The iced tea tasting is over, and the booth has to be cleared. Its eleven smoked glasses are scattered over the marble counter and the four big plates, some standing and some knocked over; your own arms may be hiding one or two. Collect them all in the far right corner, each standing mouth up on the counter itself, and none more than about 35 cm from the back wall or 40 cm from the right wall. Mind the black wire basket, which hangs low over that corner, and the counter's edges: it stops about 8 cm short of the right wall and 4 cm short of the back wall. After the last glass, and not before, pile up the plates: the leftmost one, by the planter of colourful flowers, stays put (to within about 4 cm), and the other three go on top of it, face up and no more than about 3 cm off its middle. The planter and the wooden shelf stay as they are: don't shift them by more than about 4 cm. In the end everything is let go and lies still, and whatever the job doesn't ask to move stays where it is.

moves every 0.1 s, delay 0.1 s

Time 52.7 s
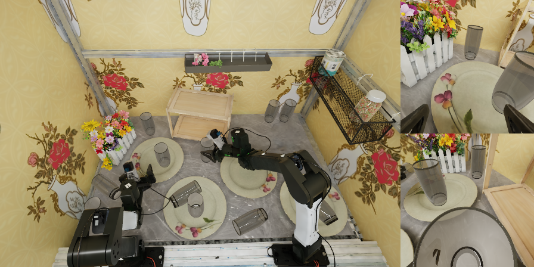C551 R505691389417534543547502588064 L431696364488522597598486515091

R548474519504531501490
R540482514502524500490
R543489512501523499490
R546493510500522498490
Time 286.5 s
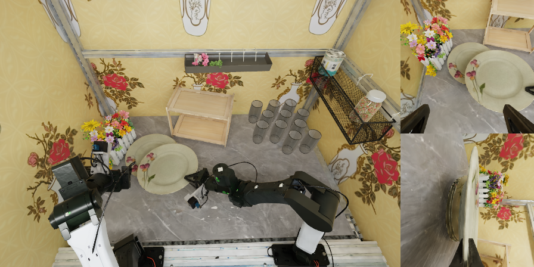C551 R482691348411533531473406522004 L430643333502561579600499498090

R477466530510488513496
R481466534511491513496
R482466533512492513496
R481472528512492514496
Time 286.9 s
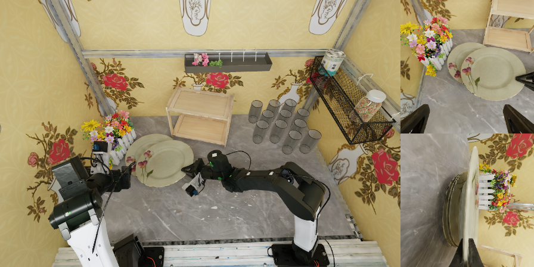C551 R479693361411536527470408524004 L430643333502561579600499498090

R480478522513493514496
R478485513512492514496
R476488507512492514496
R475484506513492515496
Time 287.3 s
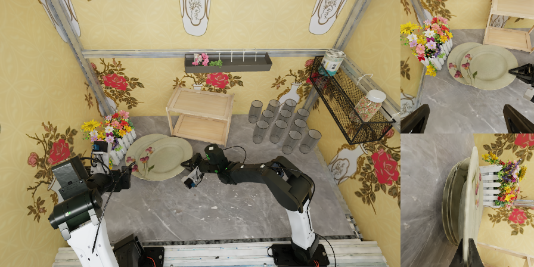C551 R476700368412538527468408524004 L430643333502561579600499498090

R475484507512493515496
R476487508510493514496
R477490509509494512496
R478491508508494510496
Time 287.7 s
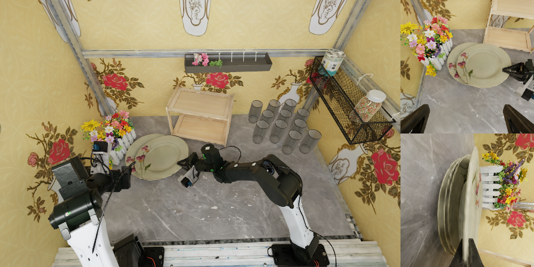C551 R471702372410534527470407520004 L430643333502561579600499498090

R480493506506495508496
R484493503505495508496
R487495501504495506496
R489497500503495505496
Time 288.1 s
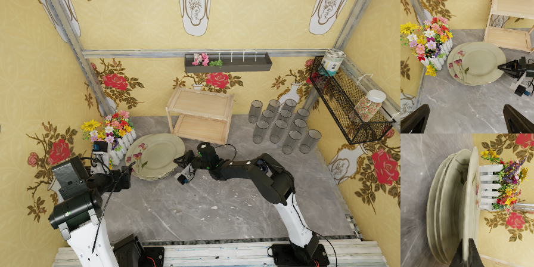C551 R468703375409533527471406518004 L430643333502561579600499498090

R489499499502495504496
R490501498502495504496
R492505497501496503496
R493509495500496502496
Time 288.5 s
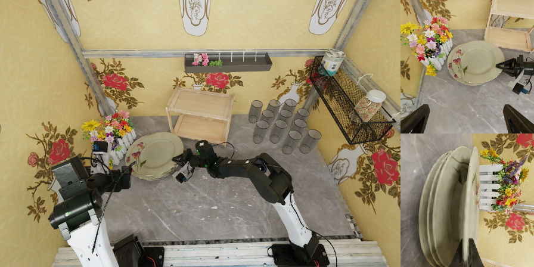C551 R466702377410534526470406518004 L430643333502561579600499498090

R493510495500496501496
R494511494500496501496
R495511494499496502496
R497512493499497502496
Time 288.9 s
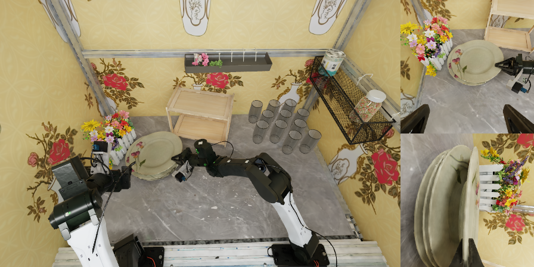C551 R465702377410535526469406517004 L430643333502561579600499498090

R497512493499497502496
R496512493499497502496
R497512493499497502496
R497511494499497502496
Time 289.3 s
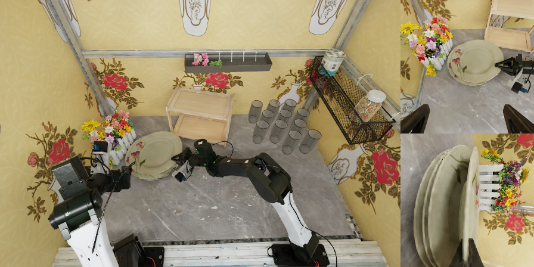C551 R465702377409534526470406516004 L430643333502561579600499498090

R499510494498497502496
R500508494498498501496
R500506494498498500496
R500505493
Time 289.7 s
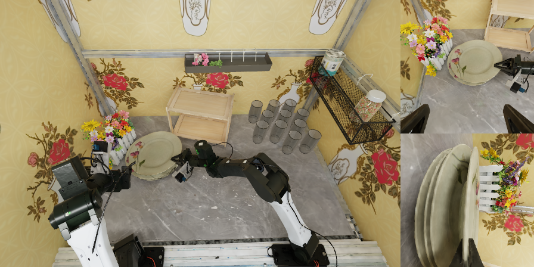C551 R465703378409532525471405515004 L430643333502561579600499498090

R500505494
R500505494
R500504495
R500504496
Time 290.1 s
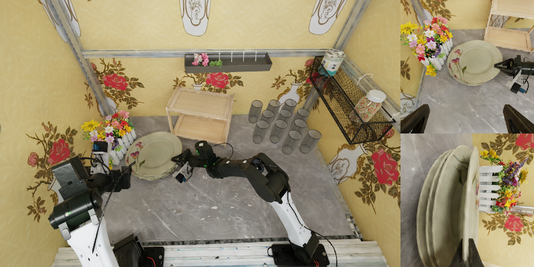C551 R465704377408531525472405516004 L430643333502561579600499498090

R500504496
R500503496
R500503497
R500503497
R500503497
R500503497
R500503498
R500503498
R500503498
R501503498
R500503498
R500503498
R501503498
R501503498
R501499498497500496528
R501496497496500494528
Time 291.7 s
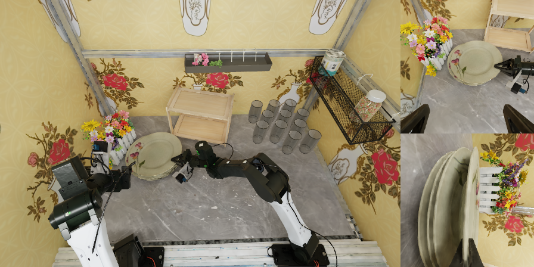C551 R465705376409534522469406518011 L430643333502561579600499498090

R501488501496501492520
R502481509497503490500
R504483514496504487500
R506485516497505485500
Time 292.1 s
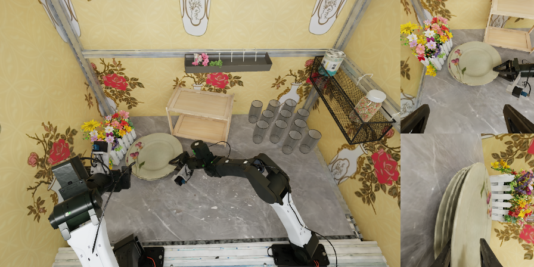C551 R464706371412546514458413526031 L430643333502561579600499498090

R507486517498505485500
R506488518500505486500
R505490520501505487500
R503494522503505488500
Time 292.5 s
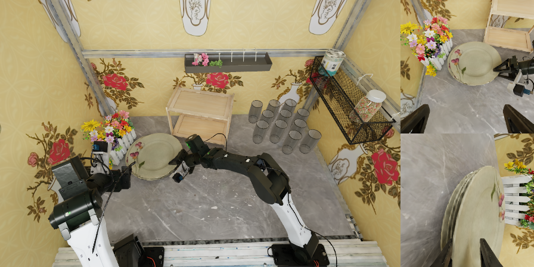C551 R465705370421561507445424534031 L430643333502561579600499498090

R503497523505505492500
R503497523507505496500
R502494525509505499500
R500492527510505501500
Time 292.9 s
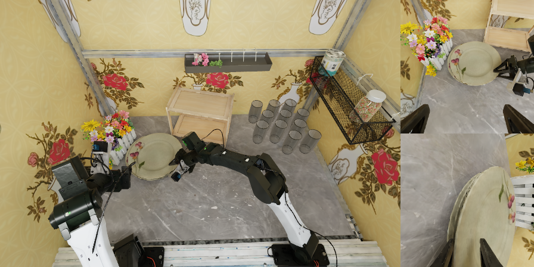C551 R465706369426567504439430537031 L430643333502561579600499498090

R500491527510505501500
R500493527510505501500
R500494525509505501500
R498493519508504502500
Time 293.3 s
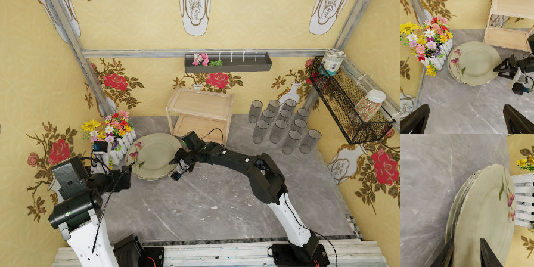C551 R465706371427568507438430536031 L430643333502561579600499498090

R498491515506503503500
R498491512505502503500
R498491508503501503500
R497492504502500503500
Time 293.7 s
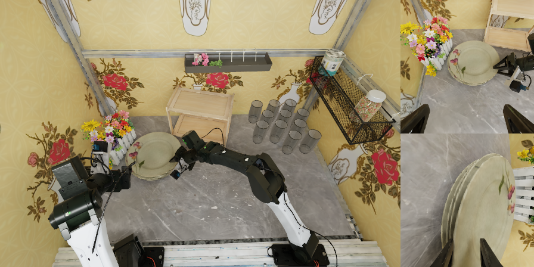C551 R466705374428568513439429535032 L430643333502561579600499498090

R496493501501499503500
R496495499
R497496498
R498497498
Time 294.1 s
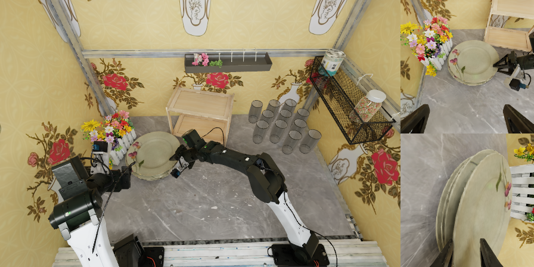C551 R465704375427566514440427534032 L430643333502561579600499498090

R498498497
R499498497
R499498497
R499499497
R499499498
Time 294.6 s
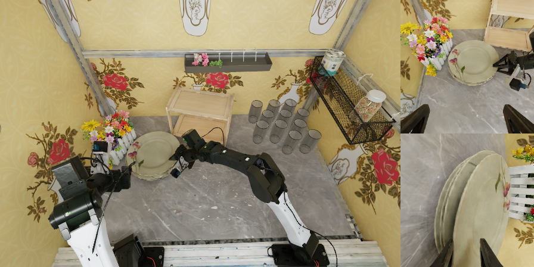C551 R465704375426566513441427533032 L430643333502561579600499498090

hold
hold
hold
R511499493
R522498487
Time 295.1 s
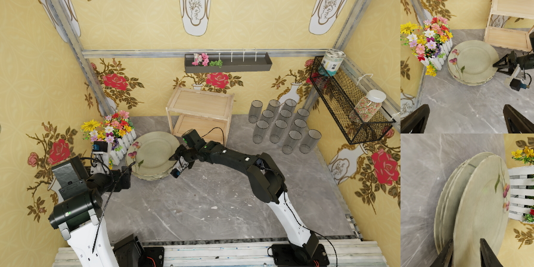C551 R465704375426565513441426533032 L430643333502561579600499498090

R531493481
R536480481
R533472486
R531476487
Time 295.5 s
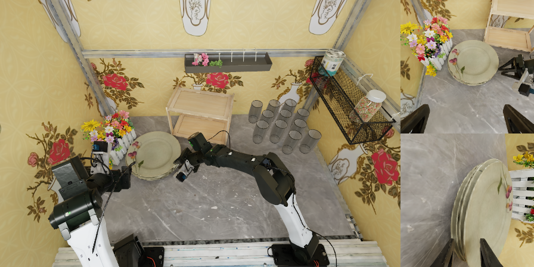C551 R472700370424564513443425532032 L430643333502561579600499498090

R531478487499501496500
R534478485497501494500
R537466486496501493500
R540455487495501493500
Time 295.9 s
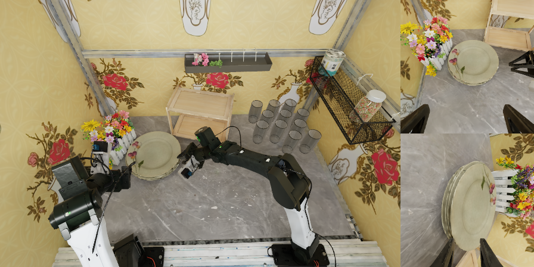C551 R478687369422560515445422529032 L430643333502561579600499498090

R536457489494500493500
R531462489494500493500
R525484487494500492500
R520505485492500491500
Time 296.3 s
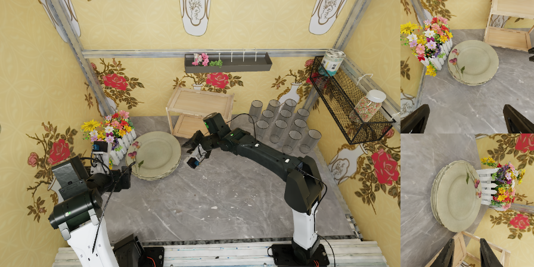C551 R484669370421559517447420528032 L430643333502561579600499498090

R517517486492500491500
R515517489493501492500
R513514491494501493500
R513513492495501493500
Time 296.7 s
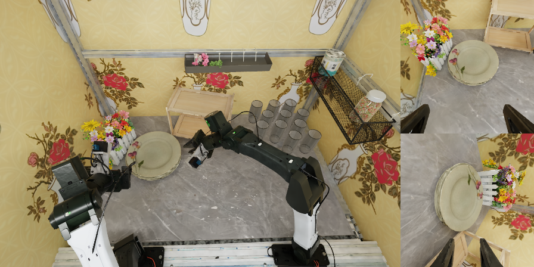C551 R485670368422561514444423530032 L430643333502561579600499498090

R512511493496501494500
R510509495497501496500
R507506496498501497500
R504504498
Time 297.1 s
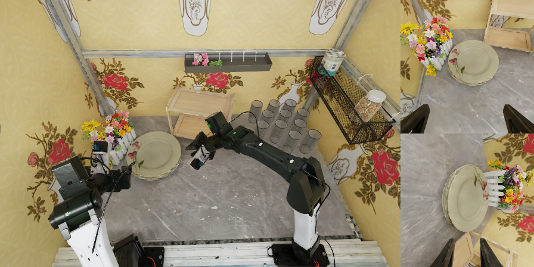C551 R488672366425565512441426533032 L430643333502561579600499498090

R501502500
hold
hold
hold
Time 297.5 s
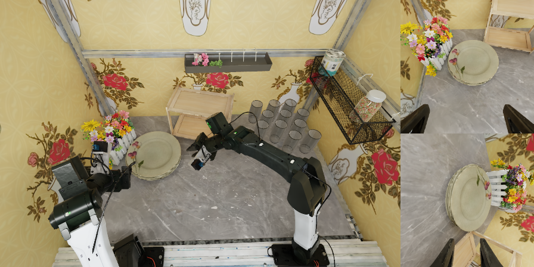C551 R488673366426566512441427533032 L430643333502561579600499498090

hold
R499500500500500500540
R499500500500500500540
R499500500500500500540
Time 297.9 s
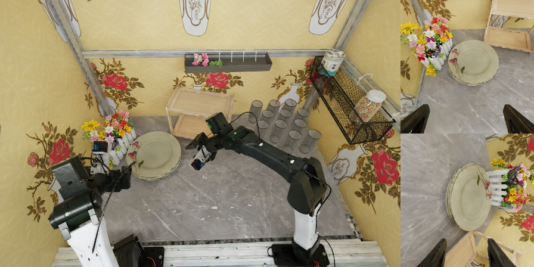C551 R488673367426566513441427533070 L430643333502561579600499498090

R499499500500500500520
R499499500500500500510
hold
hold
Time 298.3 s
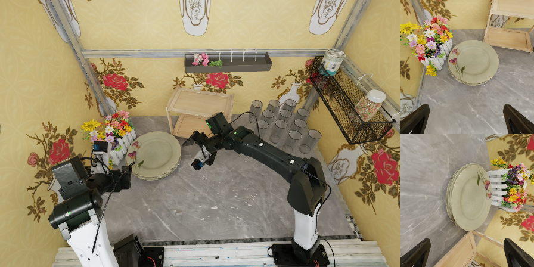C551 R488673366426566512440427534090 L430643333502561579600499498090

hold
hold
hold
hold
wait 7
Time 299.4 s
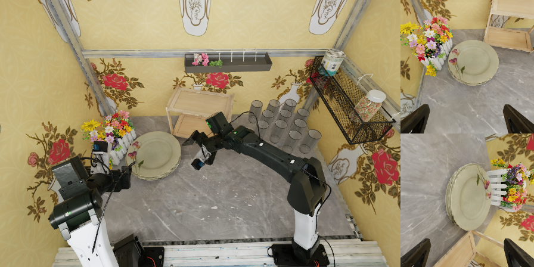C551 R488673367426566513441427533090 L430643333502561579600499498090

hold
hold
hold
hold
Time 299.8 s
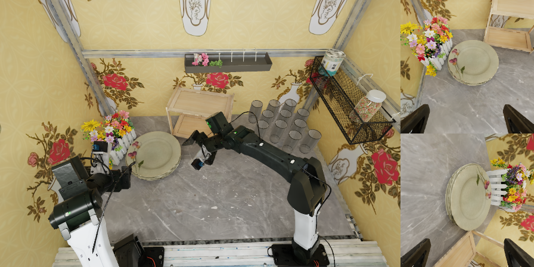C551 R488672367426566513441427533090 L430643333502561579600499498090

done
